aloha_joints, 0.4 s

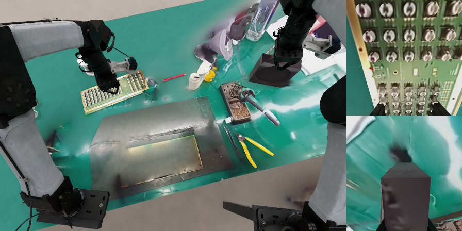R joints 7 139 135 -85 13 107, 473 -294 112, 5 -22 -98, -98 19 -9, 38. L joints -2 124 90 -56 0 59, 402 293 20, -1 1 -100, -88 -48 0, 55. Camera 60 1 563, 40 8 -91, 10 -99 -4
[-0.042, 2.171, 1.568, -0.978, -0.004, 1.023, 0.59, 0.115, 2.418, 2.357, -1.484, 0.226, 1.875, 0.41]

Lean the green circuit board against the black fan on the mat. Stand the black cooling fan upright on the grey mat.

[-0.166, 1.908, 1.326, -0.882, -0.076, 0.918, 0.15, 0.119, 2.354, 2.368, -1.505, 0.246, 1.809, 0.00]
